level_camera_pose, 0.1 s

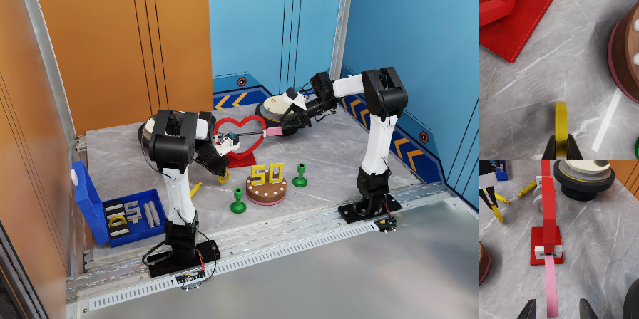R 158 772 1243, -88 48 -3, -8 -9 99, 37. L -61 862 1067, 32 90 30, 68 0 -74, 10. Camera 920, 0 60 80, 100 0 0
R539693561412548497492491599037 L485715517532590530568500426010

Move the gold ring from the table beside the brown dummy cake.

R540694560412547493490495599036 L484718515531591528567500426000
